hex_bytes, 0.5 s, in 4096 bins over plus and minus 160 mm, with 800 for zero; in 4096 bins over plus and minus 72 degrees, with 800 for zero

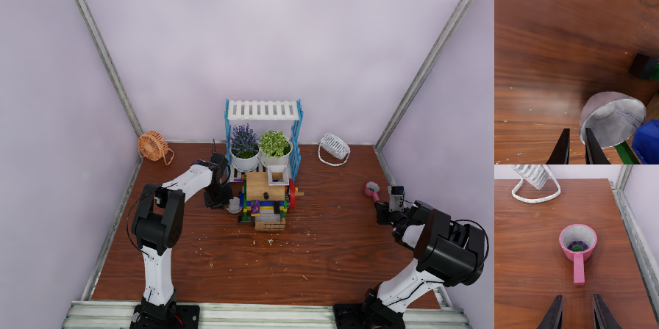R 515 835 484, -1 51 86, 100 0 1, 30. L -90 840 481, 21 98 3, 94 -21 25, 16. Camera 882, 0 77 63, 100 0 0

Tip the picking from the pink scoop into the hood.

8117F692E8087FC7F9ABB42490567D722AB1890D74
